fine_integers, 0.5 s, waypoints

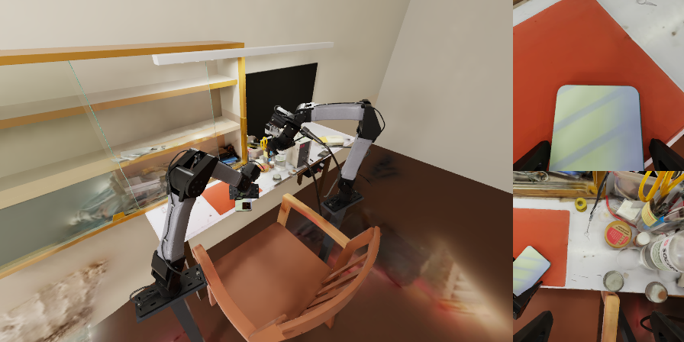R 284 -193 192, 48 10 -87, 21 -98 1, 91. L 270 -4 18, 57 -27 -78, -44 -90 -1, 90. Camera -402 326 689, 70 -42 -58, -51 -86 0
28410,-19293,19167,-29774,-3258,-7773,9111,26973,-359,1838,27597,-6464,9804,8995

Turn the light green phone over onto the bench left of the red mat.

28414,-19289,19144,-29793,-3236,-7752,9158,26909,-221,1744,27668,-6504,9753,8785
